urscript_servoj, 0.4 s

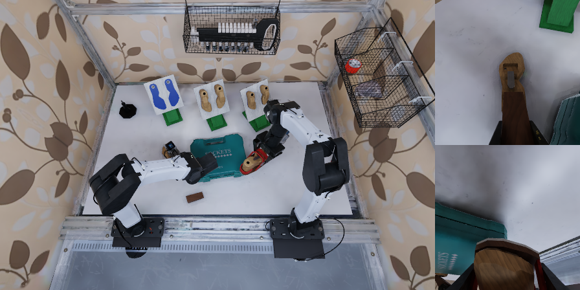R joints 14 104 78 -75 -19 64, 268 -181 111, -24 28 -93, -78 -63 1, 61. L joints -55 97 54 -51 -50 -96, 257 169 87, 59 48 -64, 63 -77 0, 26. Camera -122 -27 947, 47 3 -88, 1 -100 -2
servoj([0.2487, 1.8078, 1.3691, -1.3006, -0.3337, 1.1229]) # right
rq_move(92) # right
servoj([-0.9621, 1.7014, 0.9390, -0.8860, -0.8788, -1.6784]) # left
rq_move(186) # left

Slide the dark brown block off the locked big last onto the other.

rq_move(200) # right
servoj([-0.9263, 1.7120, 0.9139, -0.8319, -0.8817, -1.6290]) # left
rq_move(255) # left
